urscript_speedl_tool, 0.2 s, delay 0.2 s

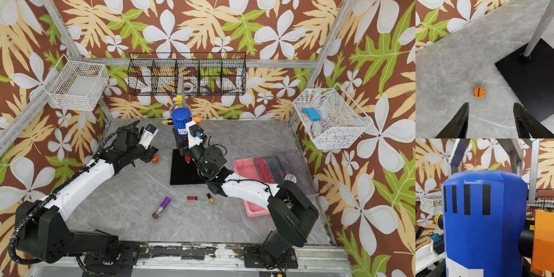R -93 519 483, -53 -28 80, 83 1 55, 62. L -247 677 513, 24 67 70, 86 18 -47, 54. Camera 871, 0 77 64, 100 0 0

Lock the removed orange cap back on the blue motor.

speedl(in_tool([0.000, 0.000, 0.000, 0.00, 0.00, 0.00]), a=5) # right
rq_move(119) # right
speedl(in_tool([-0.076, -0.035, 0.146, 0.56, -0.34, -0.90]), a=5) # left
rq_move(98) # left
